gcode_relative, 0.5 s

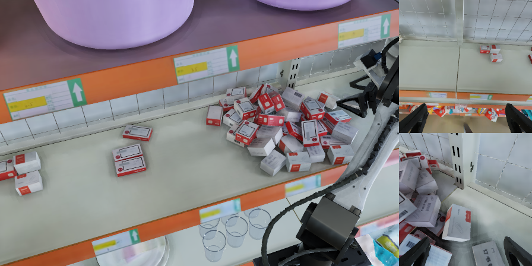R 361 -617 54, 72 51 -48, 58 -82 0, 89. L 109 354 239, 85 0 -53, 2 -100 4, 93. Camera -244 3 737, 64 -22 -73, -33 -94 0

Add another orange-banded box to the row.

T1 G91 G1 X6.8 Y2.6 Z-7.4 A-1.7 B2.3 C-0.5 S89.8
